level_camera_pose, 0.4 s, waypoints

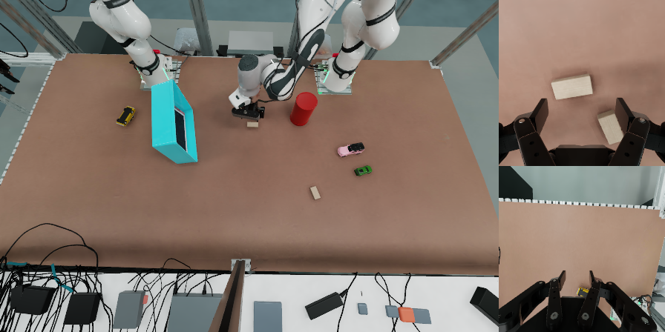R -941 630 545, 0 100 0, -1 0 100, 55. L 8 866 550, 2 100 -1, -97 2 22, 80. Camera 931, 1 95 32, 100 -1 0
R265657386500600500499500600055 L502716388502600499403502522080

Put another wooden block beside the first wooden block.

R265658386500600500499500600055 L504719386499600499400499504080
